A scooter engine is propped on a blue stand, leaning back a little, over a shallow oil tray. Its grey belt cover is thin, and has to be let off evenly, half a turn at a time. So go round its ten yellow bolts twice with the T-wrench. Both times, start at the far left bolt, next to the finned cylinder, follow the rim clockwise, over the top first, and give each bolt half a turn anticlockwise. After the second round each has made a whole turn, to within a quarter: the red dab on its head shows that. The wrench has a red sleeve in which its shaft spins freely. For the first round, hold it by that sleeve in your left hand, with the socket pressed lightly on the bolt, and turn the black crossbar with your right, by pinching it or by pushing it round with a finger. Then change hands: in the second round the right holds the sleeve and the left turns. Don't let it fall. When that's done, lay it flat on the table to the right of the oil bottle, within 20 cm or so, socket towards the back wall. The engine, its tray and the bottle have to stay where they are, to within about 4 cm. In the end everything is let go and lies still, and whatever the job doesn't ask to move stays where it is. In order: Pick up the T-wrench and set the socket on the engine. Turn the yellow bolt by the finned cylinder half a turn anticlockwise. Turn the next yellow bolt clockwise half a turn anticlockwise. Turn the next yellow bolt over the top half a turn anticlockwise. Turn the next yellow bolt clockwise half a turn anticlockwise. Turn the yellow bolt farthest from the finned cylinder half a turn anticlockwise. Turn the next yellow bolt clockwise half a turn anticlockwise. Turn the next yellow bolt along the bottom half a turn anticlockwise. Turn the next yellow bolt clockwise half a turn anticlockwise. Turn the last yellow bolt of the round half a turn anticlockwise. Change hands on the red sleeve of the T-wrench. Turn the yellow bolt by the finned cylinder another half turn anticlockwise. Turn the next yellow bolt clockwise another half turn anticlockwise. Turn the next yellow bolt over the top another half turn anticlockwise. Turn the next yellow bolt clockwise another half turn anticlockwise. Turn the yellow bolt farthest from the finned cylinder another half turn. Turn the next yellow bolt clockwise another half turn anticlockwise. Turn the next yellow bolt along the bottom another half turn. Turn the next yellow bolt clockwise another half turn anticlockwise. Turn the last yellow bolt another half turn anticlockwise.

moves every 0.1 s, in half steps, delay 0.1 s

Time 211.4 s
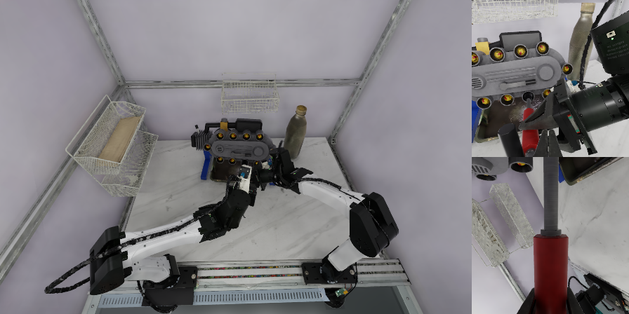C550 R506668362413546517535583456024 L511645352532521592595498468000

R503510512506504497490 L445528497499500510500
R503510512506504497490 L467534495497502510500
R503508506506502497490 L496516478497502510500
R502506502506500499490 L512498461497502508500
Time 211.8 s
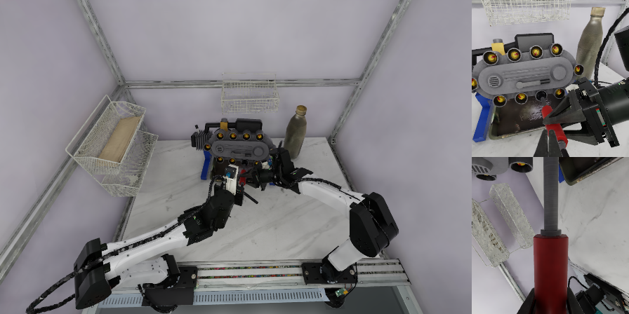C550 R506668362413547517536583456024 L505646351531521593595499468000

R503502488504498502490 L509488425497502508500
R502498474504496502490 L501474398
R503494464506494503490 L493466404
R504490453506494503490 L489468423501492494500
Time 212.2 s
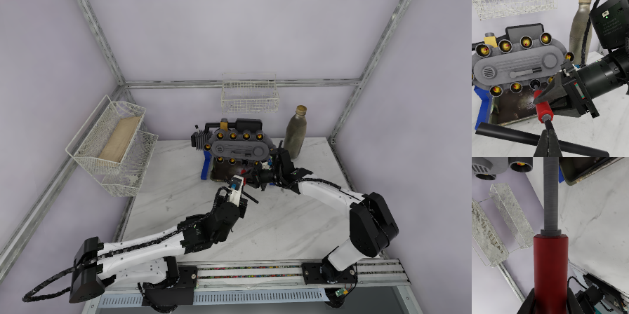C550 R506669362413546518536583458024 L508647337535524591593504463000

R506486455504496502490 L493486450502488496500
R506482459 L499496466500490498500
R507484465 L498494482500492498500
R505488469 L497488490500494498500
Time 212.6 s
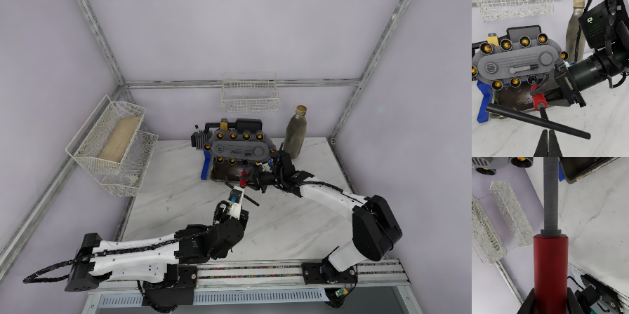C550 R506668360413546518536584460024 L508647331532523592594504466000

R505488469 L497482494502496496500
R505488471 L499482494
R505488471 L501482494
R504490476 L503484494
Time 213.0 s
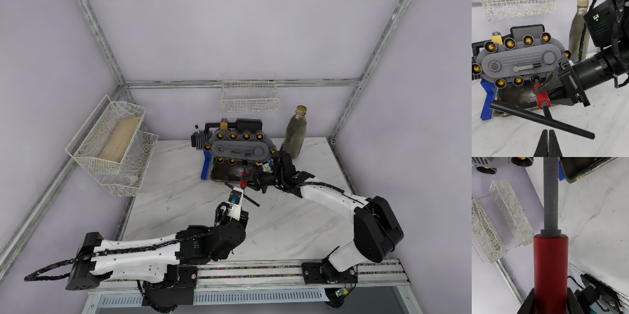C550 R507667358413546519536585461024 L507647331530523593595504468000

R500496482 L502484496
R499508486 L502490498
R499516488494498499490
R499516490494498499490
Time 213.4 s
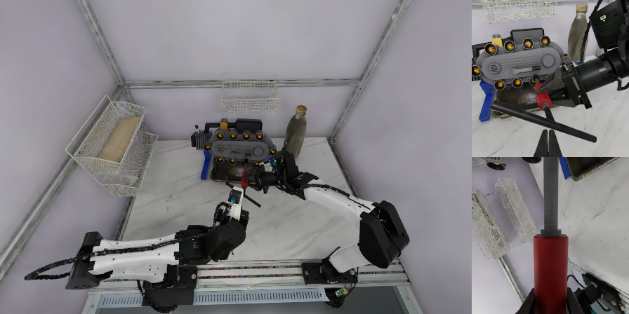C550 R508665357413545520535586462024 L508645330530522593595502468000

R497510494
R496502496
R496500496
R496500496
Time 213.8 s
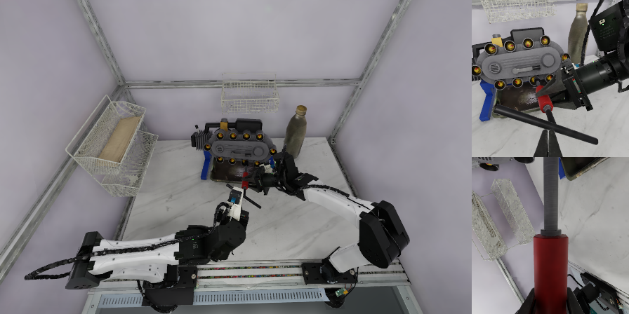C550 R508667357413546519536585461024 L508645330530522593595503468000

R496500498
hold
hold
hold
hold
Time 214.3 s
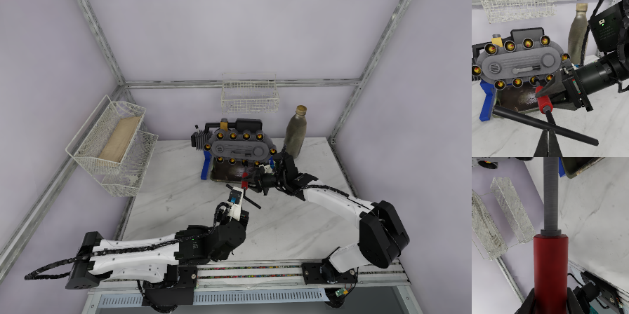C550 R508667356413545519536585460024 L508645330530522593595502468000

R496504500498504498490 L484498501
R494506497494506497490 L468498505498500500500
R468504497493506495490 L441498509496500500500
R448500501495506492490 L423502511494502503500
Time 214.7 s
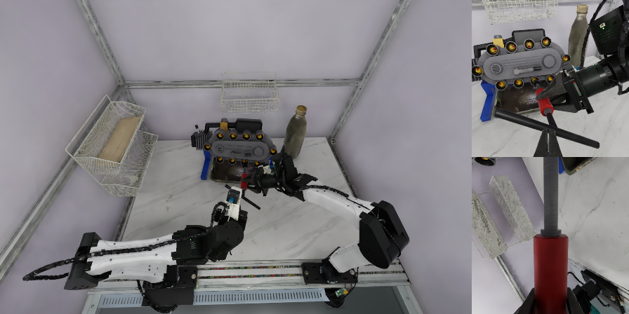C550 R506667354413546517536584458024 L504643330531521593595500468000

R427496511497504494490 L425514513493502507500
R417488520500502496490 L441528509491504513500
R445490531502504498490 L472536505494506517500
R473494535504506498490 L492540501494508519500
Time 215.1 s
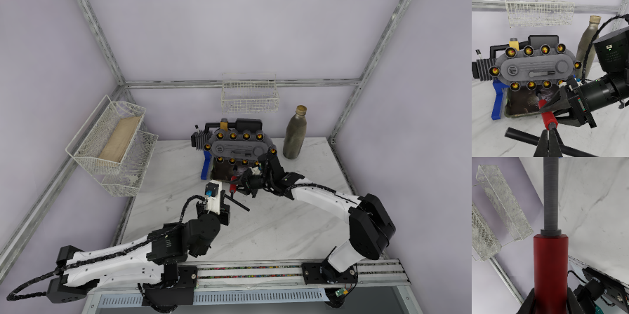C550 R493667353413548512540582458024 L492639332530521593595495471000

R493494533506506499490 L502536500495506516500
R497490530508504501490 L502532500495506512500
R499488528508504501490 L502528502497504510500
R500486526510504503490 L502526502497504510500
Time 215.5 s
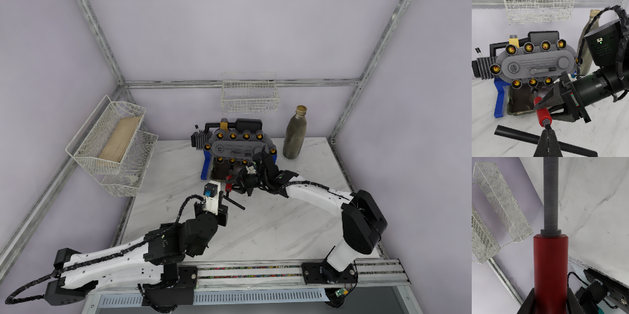C550 R491668354414549512540581457024 L492641332531523592595498469000

R500484524510504503490 L500520502499502508500
R500484522510504503490 L500510502
R500484522510504503490 L500506500
R498484522508504503490
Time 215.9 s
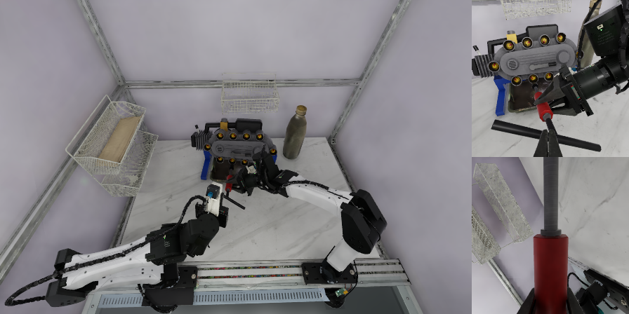C550 R492668355414549512540581458024 L493644332531525592595502468000

R498486518508504503490
R497490512506502501490
R499498506
hold
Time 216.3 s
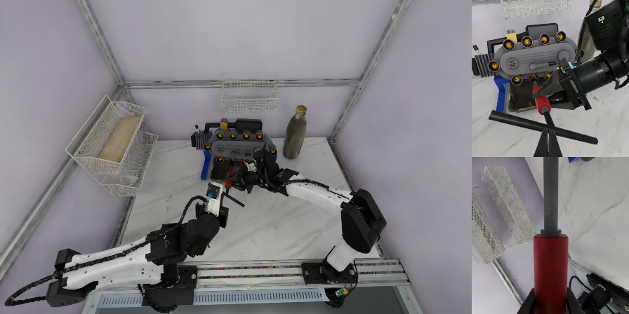C550 R491666357413547515538584461024 L493644332531526592595502468000

hold
hold
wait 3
R502500504
R505500510498502500490
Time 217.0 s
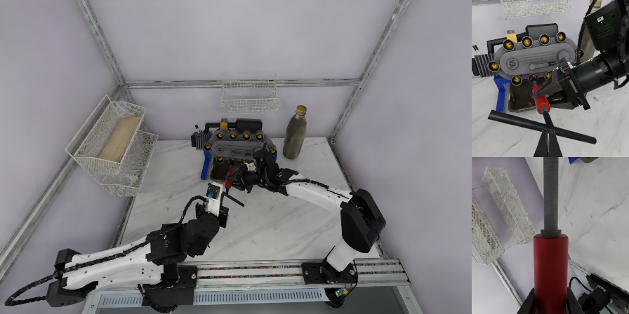C550 R491666358413547515538583461024 L493644332531525592595502468000

R505502514
R503504512498502500490
R501506510
R499504508498502498490
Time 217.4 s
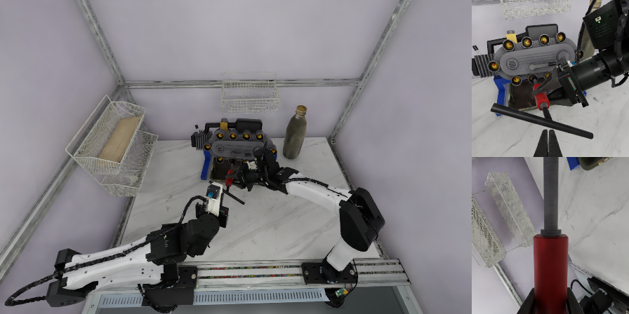C550 R492667360414547517538583460024 L493644332531525592595502468000

R498502504
hold
hold
hold
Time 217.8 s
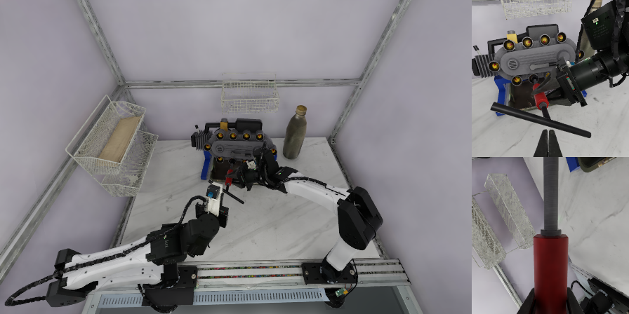C550 R492667361414547517538583460024 L492644332531525592595502468000

R499506510 L487496533
R494514523496502498490 L474494565498500500500
R497516530498506496490 L488502585
R503514534502510496490 L524510582498512500500
R507512528504510496490 L551516574500520500500
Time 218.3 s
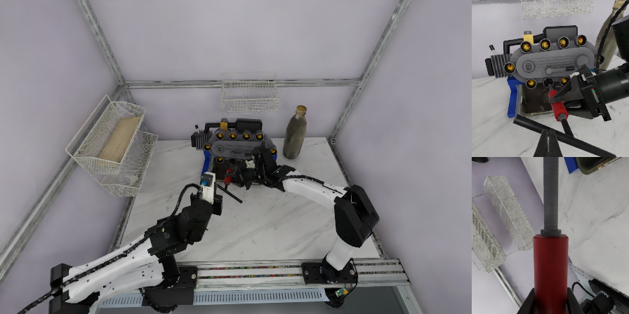C550 R490668362414548516538582458024 L486644345523526594597501476000

R506514526504508498490 L557522573500520500500
R506514526504508498490 L520510544504518498500
R506512526504508498490 L483500516506514495500
R506512526504508498490 L453524490502510498500
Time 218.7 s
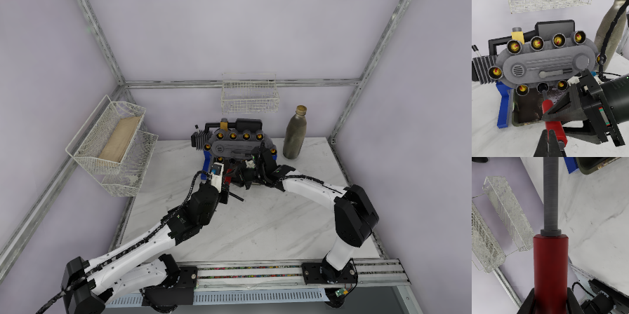C550 R490668362414549516539582458024 L490649354528527592596500471000

R506512526504508498490 L439548475500508502500
R506512524504508498490 L455578466498508504500
R506512524504508498490 L476594460497508506500
R506512526504508498490 L514594459496508504500
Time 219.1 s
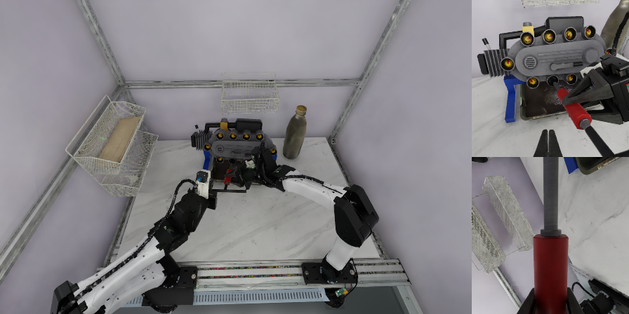C550 R490668362414549516539582458024 L481655350528525593596499471000

R506512526504508498490 L536588458498508504500
R506510526504508498490 L563572462
R506510526504508498490 L572552471
R506508518502506500490 L585514484503496494500
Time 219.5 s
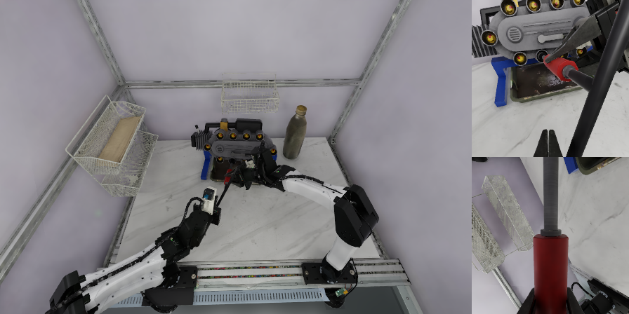C550 R490668362414549516539582458024 L488673342532530590594505465000

R505506510500504500490 L592488496505492488500
R503506510 L583454506506492483500
R503506512 L574424515508494477500
R505506512 L548416518508496477500
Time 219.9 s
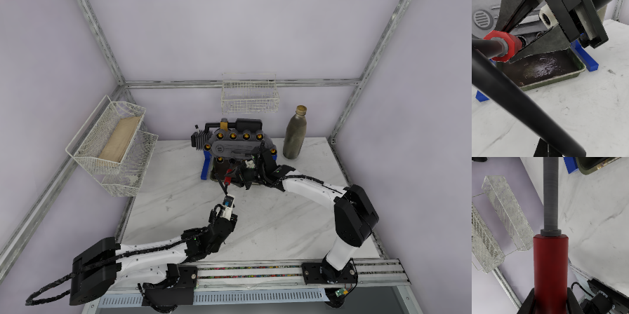C550 R490668362414549516539582458024 L501677341529532590594509467000

R505506512 L532430517506496481500
R505506506502502500490 L499458486505498486500
R504506500502500502490 L470478459503498490500
R503500488502496502490 L451464428503500492500
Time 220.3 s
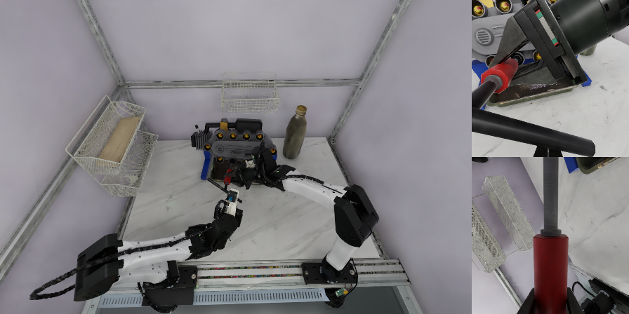C550 R490668362414549516538582458024 L503669340531527591594503467000

R504496474500494504490 L438456413
R505492463502494504490 L447428443498496504500
R508488453502492504490 L452406478497492510500
R508486455502494502490 L463396511497490510500
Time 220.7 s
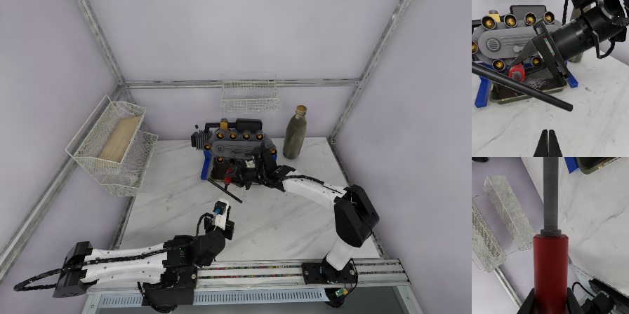C550 R491668362414548516538583459024 L497656328535522591593497465000

R510484457 L470408519497492510500
R511484463 L477458516497496514500
R509486465 L489490507495500514500
R509486467 L498508500495504514500
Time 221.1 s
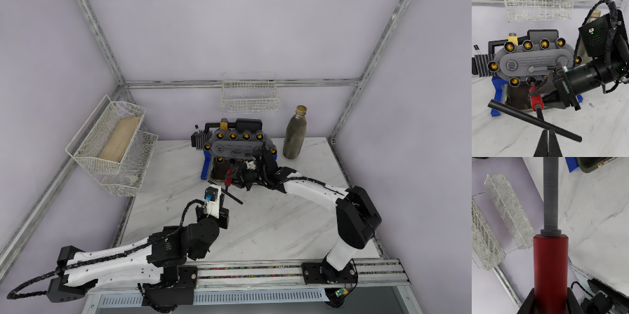C550 R491668361414548517538583460024 L493644331530522593595497470000

R509488467 L502506500497504510500
R509488467 L502498500497504506500
R505488471 L502496500498504504500
R502492480 L502494500
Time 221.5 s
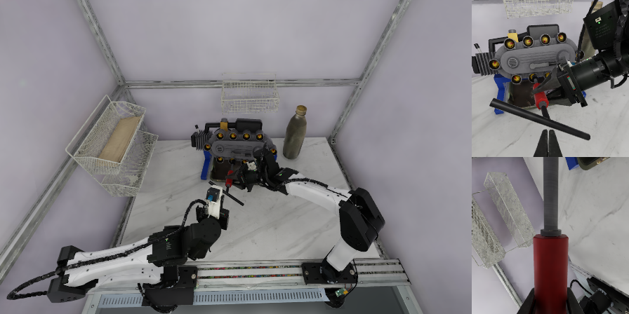C550 R492666359413547517538584460024 L493645331530524592595500469000

R499502488 L500494500
R501510492
R501512494
R499508494
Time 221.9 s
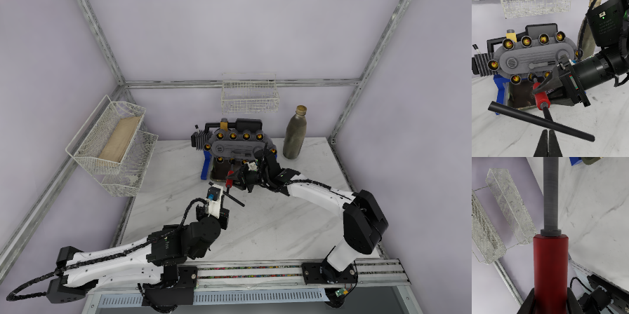C550 R492666357413547516538583460024 L493645331531525592595501468000

R498502496
hold
hold
hold
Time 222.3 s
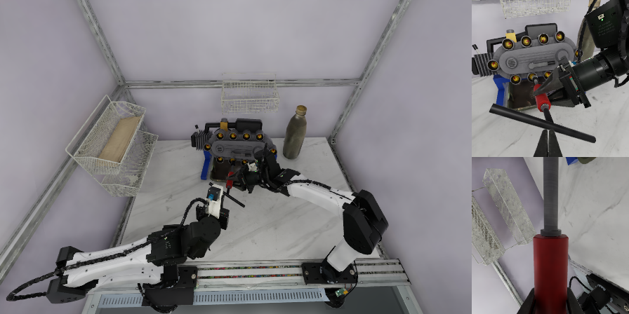C550 R492666357413548516538583460024 L493645331531525592595501468000

hold
hold
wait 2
R496502500500504498490 L484498503498500500500
R492504499496508496490 L469496507494500503500
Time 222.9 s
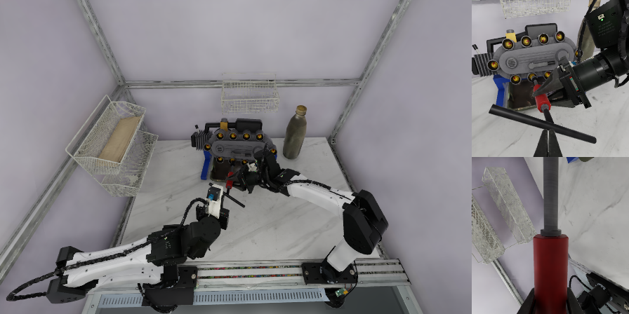C550 R492666357413547515538583459024 L493645331531525592595501468000

R468502501496506496490 L443496513490500505500
R446498507496506496490 L425494513486504505500
R425494517 L433500510487506507500
R412492528502506500490 L450508503487510509500
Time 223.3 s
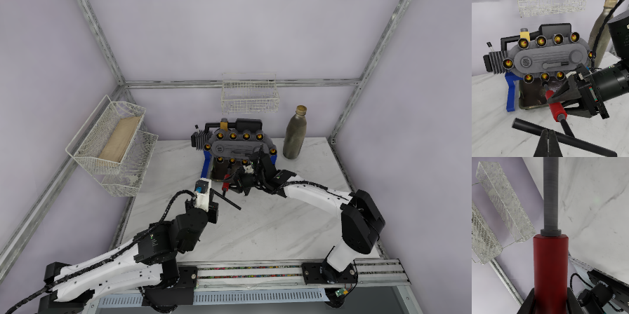C550 R485666354413548513539582458024 L479641335526528593596498474000

R441500534502506500490 L486516495489514509500
R469508539502508498490 L503522494491514509500
R487504537504506500490 L513514491495512507500
R491496537508504501490 L509508493496508502500
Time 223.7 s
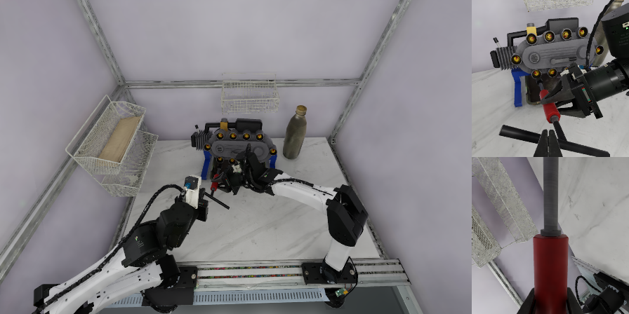C550 R477667354413549511540581458024 L477643335528533590595500470000

R493490535508504503490 L506504495
R495490531508504503490 L506502495
R494490527508502503490 L504500498
R492492527508502503490
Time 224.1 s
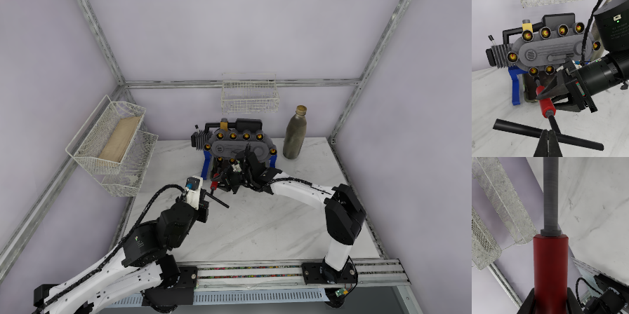C550 R477667355413549512540581458024 L477643334530534589595501468000

R492490527508502503490
R492490527506502503490
R494490523506502503490
R497492514504502502490
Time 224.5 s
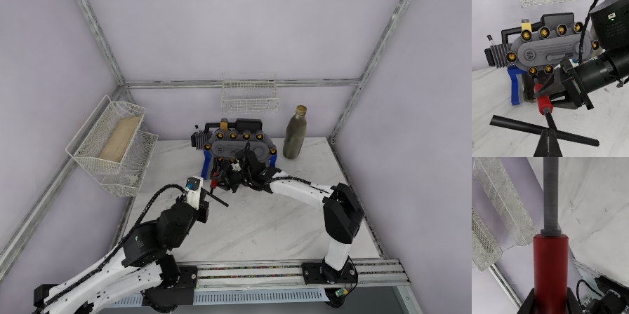C550 R477666358413548513539582458024 L478643334530534589595501468000

R497494506
R498496502
hold
hold
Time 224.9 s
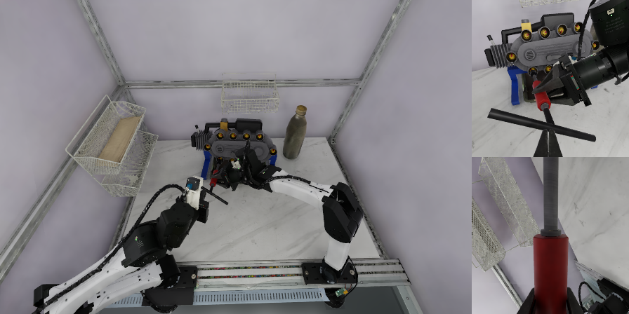C550 R476665359413547514538583460024 L477643334530534589595501468000

hold
R503500508500502500490
R503498516502504500490
R504498518
R502500520
R502502520
R502504518500504500490
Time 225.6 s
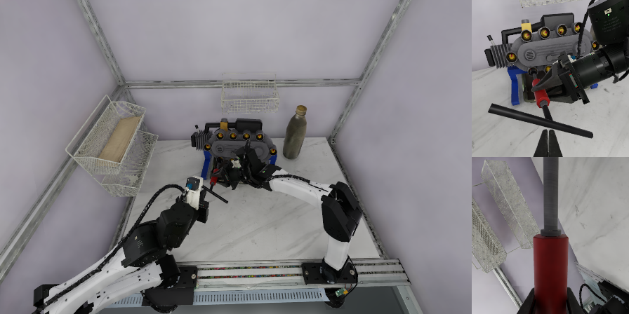C550 R476665361413547515538583460024 L477643334530534589595500468000

R501502512
R503498508
R500496504
R500496504
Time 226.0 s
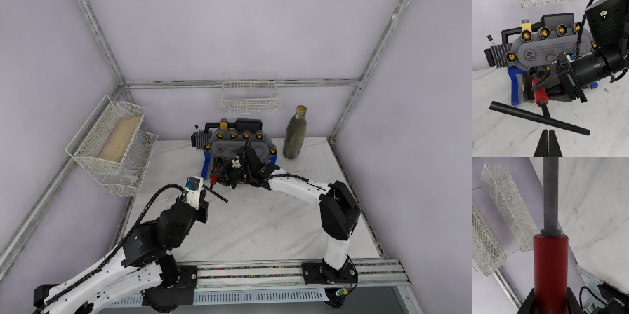C550 R476666362413547516538583459024 L477643334530534589595500468000

R500496504
R500496504
R500496504
R500496504
R502498502
R502498502
hold
R497506512 L487494531
R494514523498502498490 L474488563
R495516531500506498490 L490498583
R503518534504510496490 L530512582500514500500
R504514526506508495490 L557524577500522500500
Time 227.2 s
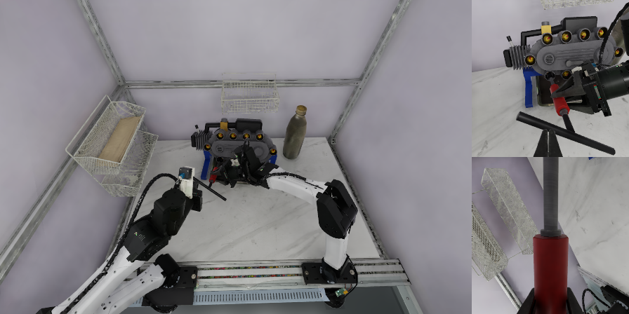C550 R475667364413547516537582457024 L472643346523535591597501475000

R504514524506506495490 L551530578502518500500
R504514524506506495490 L511524551504510498500
R504514524506506495490 L480520522504508498500
R504516524506506495490 L453526494506508495500
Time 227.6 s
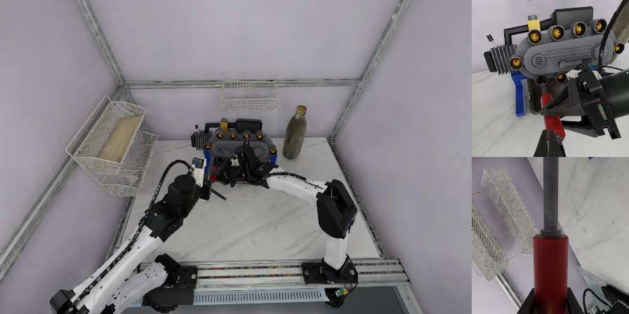C550 R475667364413548516537582457024 L474649355526538589596501471000

R506514524506506495490 L444540479504508498500
R506514522506506497490 L463570469500510498500
R508510517506506497490 L483586465498512500500
R507508515504506498490 L511596463498512500500
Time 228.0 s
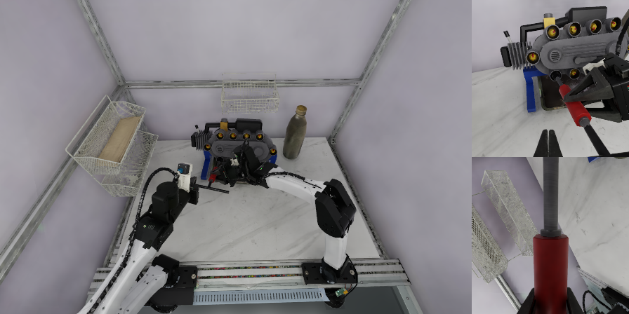C550 R475667365414548516538582457024 L465654351526533591596500472000

R508508517504506498490 L523600462496508500500
R506508518504506498490 L545602464492506503500
R506508518504506498490 L559598466490504503500
R505506516504506498490 L568574474492498501500
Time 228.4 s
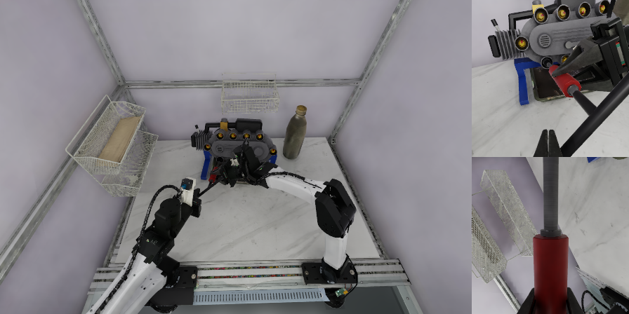C550 R475668365414548516538582458024 L471665344532533589594502465000

R505506516504506498490 L569554484494492499500
R505504510502504500490 L572526497498488496500
R504500502502502502490 L575504505499488494500
R502500502 L560472517503488490500
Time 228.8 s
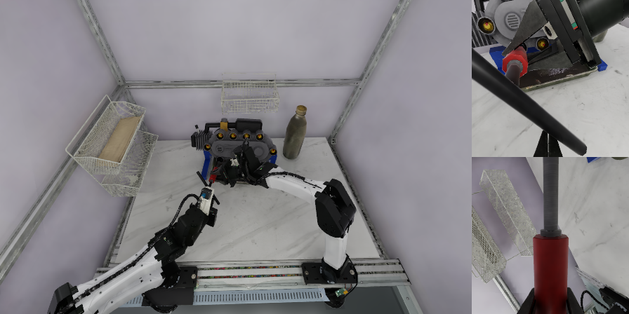C550 R475668365414548516539582458024 L485675341532540586593506463000

R504502504 L549436526507488485500
R504500504 L528432525508490483500
R504502502 L514442521507492485500
R504500498502500502490 L485474487505492489500
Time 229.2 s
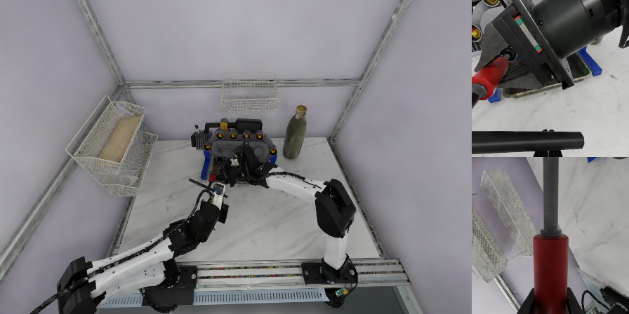C550 R475668365414548516538582457024 L491668344530538587594505465000

R503500492502498502490 L462494459503494492500
R504494480500494502490 L445480425501494494500
R503490466500492504490 L433474408498492500500
R504484455500490504490 L435450428493492509500
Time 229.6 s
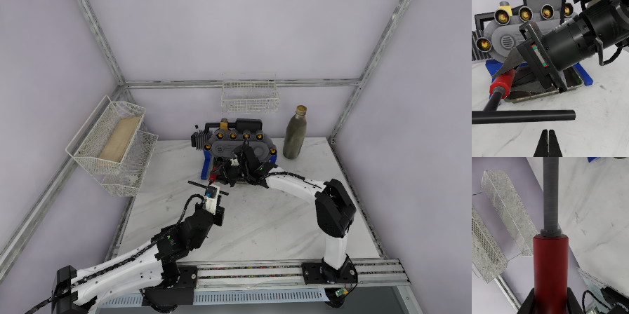C550 R475668365414548516538582457024 L488659334536529588593497463000

R507480445502488504490 L436418456493486513500
R508474437500488502490 L441418487493484515500
R510468429500490502490 L451436496495486516500
R511462423498490502490 L470488501494492521500
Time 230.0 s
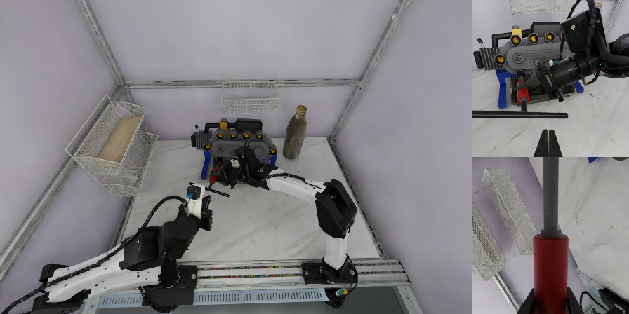C550 R475668363413547517538584460024 L481638328535527590594493465000

R513460422498490502490 L484520499492494521500
R510464435496490502490 L490534501492496519500
R507472443494488503490 L492530503493496515500
R505482447492488501490 L494522503497496510500
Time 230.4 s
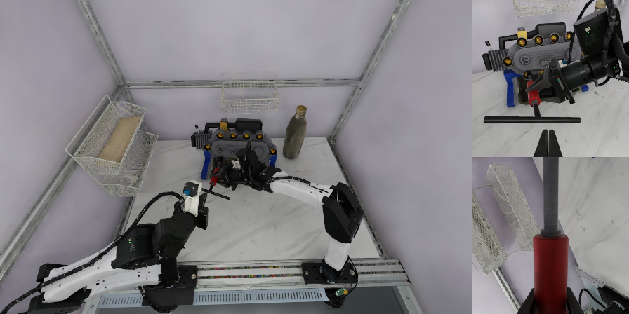C550 R477665361413546519537585462024 L479638328533530589594498466000

R505486447492488501490 L494518503497496506500
R505486445492488501490 L496514502497496506500
R503486445492488501490 L496512502498496504500
R502484452492488501490 L496508502
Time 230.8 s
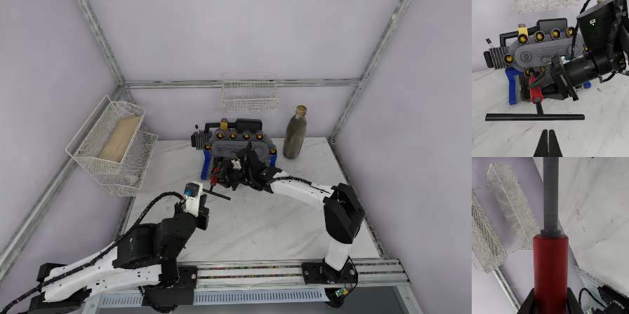C550 R477665359413547518538585462024 L479640328531533589594501467000

R499486462494490503490 L496504500
R500494478494494501490 L498502500
R503506492
R502510500
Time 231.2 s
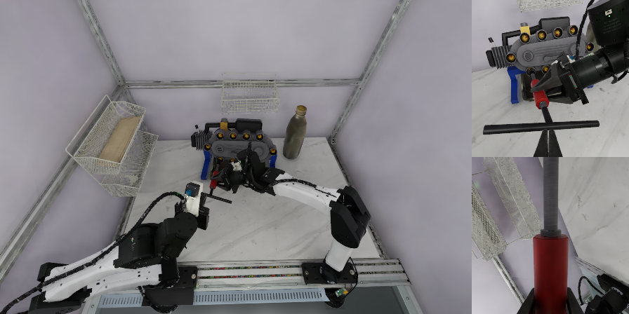C550 R477662354412545513538584462024 L479640328530533590595501468000

R502510502
R500506502
R500506504
R498504504
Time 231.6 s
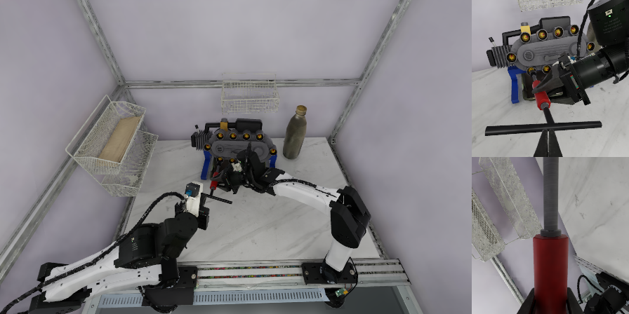C550 R477662353412546512539584461024 L479641328530533590595501468000

R498504504
R498504502
R498504502
R498504502
R498504502
R498504502
R498504502
R498504502
R500504502
R502504502
R506504499498500498490
R514508495493502495490
R521512488489502489490
R534514481482504484490
R548512477478506482490
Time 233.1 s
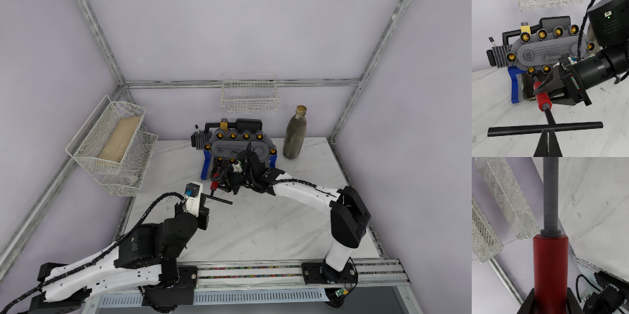C550 R478665352414550511542581458024 L478641328530533590595501468000

R562506472474508478490
R574496471474510476490
R587496466471510473490
R595500463469512471490
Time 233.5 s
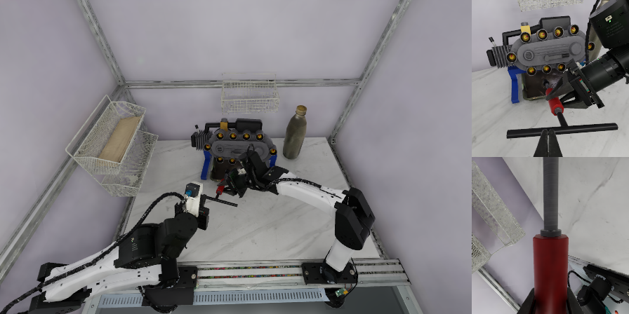C550 R487668349421561507549569447024 L478641328530533590595501468000

R605506466467514467490
R613508467466514463490
R624512476468516459490
R631512482472514456490
